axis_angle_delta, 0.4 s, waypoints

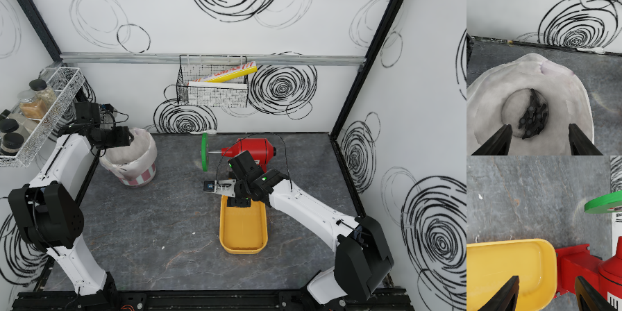R 301 -56 187, 43 39 -81, 89 -6 44, 59. L 503 336 228, 67 -12 -74, 2 -98 18, 59. Camera -133 -55 883, 64 -1 -76, -1 -100 1

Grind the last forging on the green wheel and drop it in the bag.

right position: 0.0 0.0 0.0; rotation: 0.62 -0.78 0.01 0.2; gripper: 6.0
left position: -4.0 -0.7 2.9; rotation: -0.53 -0.85 -0.04 0.9; gripper: 6.0
